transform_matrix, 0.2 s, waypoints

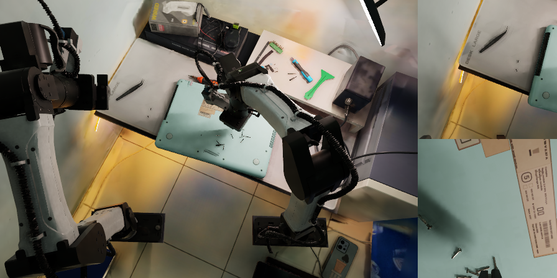R 305 -72 68, -2 -1 -100, 85 -53 -1, 3. L 269 275 313, 46 0 -89, 0 -100 0, 94. Camera -15 10 892, 31 0 -95, 3 -100 1
right matrix: 0.531 0.847 -0.016 0.305 0.847 -0.531 -0.009 -0.072 -0.017 -0.009 -1.000 0.068; gripper: 0.003
left matrix: 0.886 0.001 0.463 0.269 0.002 -1.000 -0.002 0.275 0.463 0.003 -0.886 0.313; gripper: 0.094

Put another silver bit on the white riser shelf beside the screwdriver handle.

right matrix: 0.531 0.847 -0.007 0.301 0.847 -0.531 -0.004 -0.074 -0.007 -0.004 -1.000 0.084; gripper: 0.000
left matrix: 0.886 0.000 0.463 0.269 0.002 -1.000 -0.003 0.275 0.463 0.003 -0.886 0.314
